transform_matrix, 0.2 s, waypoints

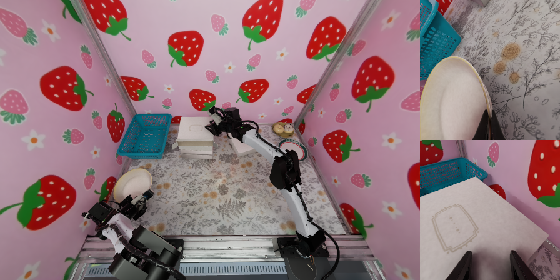R 565 87 188, 55 72 -42, 79 -61 1, 45. L 200 407 72, 77 -16 -62, -55 -64 -53, 3. Camera -51 89 798, 64 -1 -77, -1 -100 0
right matrix: 0.249 0.794 0.555 0.565 0.339 -0.608 0.718 0.087 0.907 0.009 -0.420 0.188; gripper: 0.045
left matrix: 0.317 -0.554 0.770 0.200 -0.748 -0.645 -0.155 0.407 0.582 -0.527 -0.619 0.072; gripper: 0.003

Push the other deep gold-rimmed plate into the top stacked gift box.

right matrix: 0.270 0.789 0.552 0.564 0.353 -0.615 0.705 0.085 0.896 0.005 -0.445 0.179; gripper: 0.046
left matrix: 0.239 -0.537 0.809 0.208 -0.803 -0.577 -0.145 0.415 0.545 -0.615 -0.569 0.095; gripper: 0.000
